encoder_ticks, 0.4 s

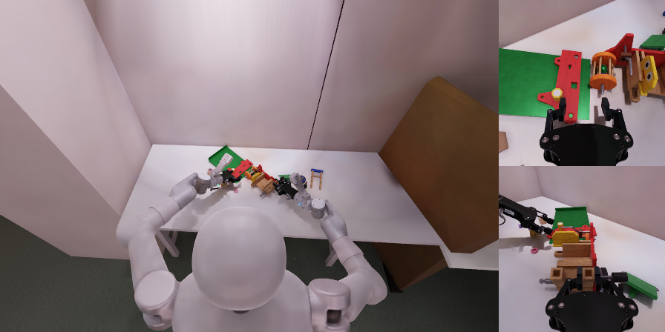R joints 35 40 -46 -76 47 4 23, 603 -131 80, 69 69 -21, 70 -71 -1, 18. L joints -74 33 92 -65 -80 19 -6, 665 92 61, 65 -51 -56, -61 -79 2, 57. Camera -122 -31 1109, 63 4 -78, 4 -100 -1
2442,2506,1528,1181,2579,2094,2307,18,1211,2421,3092,1313,1143,2269,1985,57

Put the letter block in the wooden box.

2442,2506,1528,1181,2579,2094,2307,4,1197,2478,3065,1264,1080,2346,2083,55
